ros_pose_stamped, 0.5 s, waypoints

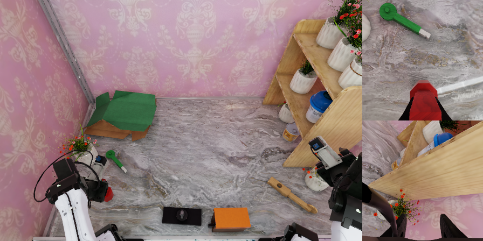R 212 -403 305, 83 -38 -42, 12 -60 79, 46. L 187 362 111, 43 -13 -90, -24 -97 2, 22. Camera -117 69 891, 62 0 -78, 0 -100 0
right_pose: {position: {x: 0.2118, y: -0.4030, z: 0.3053}, orientation: {x: 0.802, y: 0.257, z: 0.399, w: 0.363}}
right_gripper: {position: 0.0457}
left_pose: {position: {x: 0.1873, y: 0.3619, z: 0.1107}, orientation: {x: 0.967, y: -0.115, z: 0.225, w: 0.039}}
left_gripper: {position: 0.0219}

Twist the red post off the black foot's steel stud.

right_pose: {position: {x: 0.2118, y: -0.4030, z: 0.3052}, orientation: {x: 0.802, y: 0.257, z: 0.399, w: 0.363}}
right_gripper: {position: 0.0454}
left_pose: {position: {x: 0.2097, y: 0.3744, z: 0.0958}, orientation: {x: 0.946, y: -0.172, z: 0.270, w: 0.052}}
left_gripper: {position: 0.0087}
